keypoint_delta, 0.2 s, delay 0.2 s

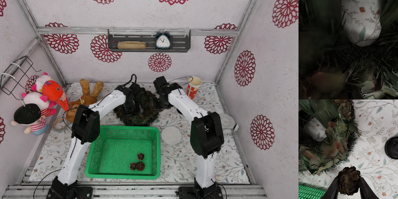R 71 726 559, -8 93 36, 97 0 22, 36. L -84 823 558, 15 99 7, 97 -16 15, 0. Camera 873, 1 76 65, 100 -1 0

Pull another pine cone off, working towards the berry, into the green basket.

R444486380520496509449498496 L501529500492502494491501494
